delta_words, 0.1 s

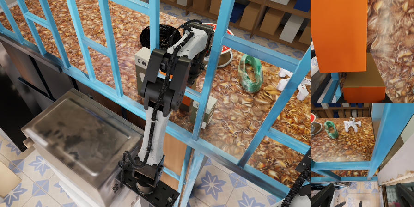R 399 503 235, 49 55 68, 81 0 -59, 94. L 119 670 645, -9 99 14, 57 -7 82, 33. Camera 828, 0 78 63, 100 0 0

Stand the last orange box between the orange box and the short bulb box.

R right 0 L left 9 up 3 near 20 tipnear 2 tipleft 3 close 5
